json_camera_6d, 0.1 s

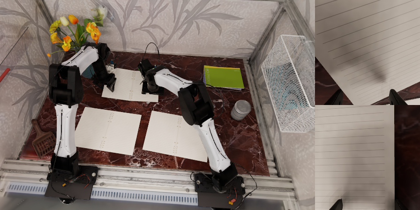R -26 -72 1039, -5 20 98, 99 10 3, 64. L -262 -86 1012, 6 62 78, 94 22 -24, 59. Camera 860, 2 -53 -85
{"right": {"position": [-0.026, -0.072, 1.039], "rotation": [0.095, -0.974, 0.208, 0.994, 0.103, 0.030], "gripper": 0.064}, "left": {"position": [-0.262, -0.086, 1.012], "rotation": [0.324, -0.753, 0.573, 0.944, 0.221, -0.243], "gripper": 0.059}}

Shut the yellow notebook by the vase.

{"right": {"position": [-0.040, -0.065, 1.045], "rotation": [0.087, -0.970, 0.226, 0.991, 0.108, 0.081], "gripper": 0.064}, "left": {"position": [-0.247, -0.093, 1.004], "rotation": [0.338, -0.773, 0.536, 0.934, 0.206, -0.293], "gripper": 0.059}}
